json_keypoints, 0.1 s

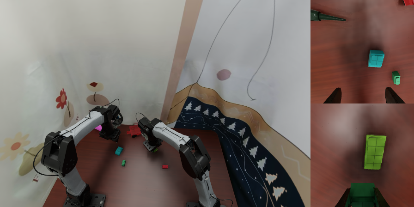R 285 -19 71, 2 0 -100, 68 -73 1, 30. L 302 233 114, -4 0 -100, -22 -97 0, 59. Camera -94 -54 865, 69 5 -72, 7 -100 1
{"right": {"points": [283.5, -18.7, 190.6, 268.2, -0.3, 70.3, 302.7, -37.0, 70.9]}, "left": {"points": [306.1, 232.7, 233.9, 292.8, 194.8, 114.2, 310.4, 271.7, 113.9]}}

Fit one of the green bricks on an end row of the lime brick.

{"right": {"points": [294.1, -21.5, 168.4, 280.4, -9.5, 48.3, 304.5, -38.1, 48.5]}, "left": {"points": [302.6, 229.8, 240.6, 290.3, 191.9, 120.9, 310.4, 267.4, 120.4]}}
